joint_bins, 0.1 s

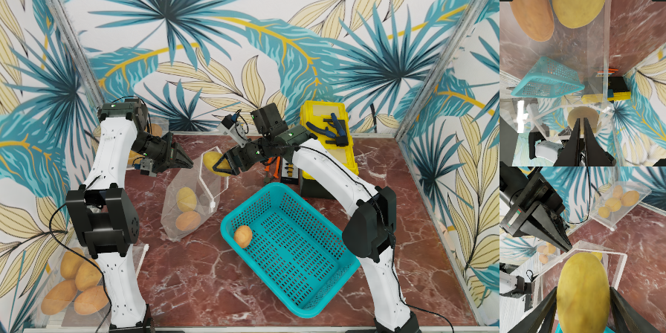R joints 35 130 130 -45 -38 0, 408 121 238, 8 83 -56, 81 -38 -44, 64. L joints 5 117 120 -90 46 -87, 406 215 234, 9 -71 -70, 100 4 8, 4. Camera -118 68 875, 63 -3 -78, -1 -100 3

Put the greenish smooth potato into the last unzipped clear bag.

130 135 131 132 129 129 110 128 128 128 128 128 128 0
